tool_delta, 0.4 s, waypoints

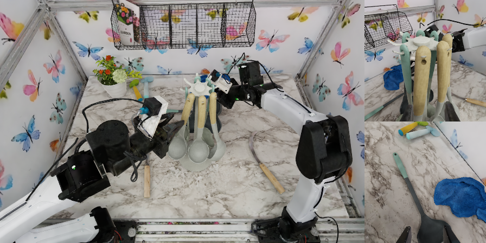R 116 655 578, -62 62 49, 49 -19 85, 34. L -29 454 317, 69 16 71, 72 0 -70, 29. Camera 835, -2 83 56, 100 2 0

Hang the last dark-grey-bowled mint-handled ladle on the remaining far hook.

R451492596514460502501 L500500500500500500501
